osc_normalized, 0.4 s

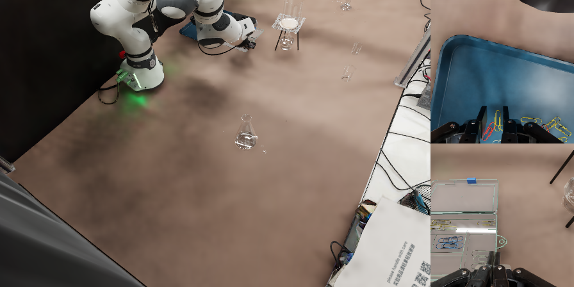R 287 -106 24, -1 64 -76, 100 1 0, 3. L -25 -80 27, 0 0 -100, -17 99 0, 24. Camera 845 -1142 900, -36 44 -82, 83 55 -7

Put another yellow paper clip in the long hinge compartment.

[0.000, 0.000, 0.000, 0.000, 0.000, 0.000, 1.00, 0.004, 0.001, -0.048, -0.005, -0.005, -0.015, 0.45]
